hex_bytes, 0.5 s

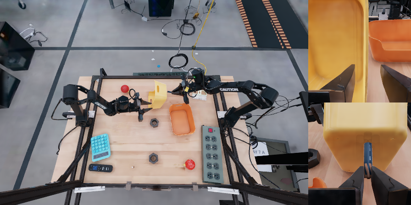R 115 789 424, -89 45 -2, -2 1 100, 9. L -35 822 343, 95 26 19, 18 5 -98, 29. Camera 924, -1 91 41, 100 1 0

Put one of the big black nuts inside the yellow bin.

800800800800800800FFF6B49E066E6B061783A1A0
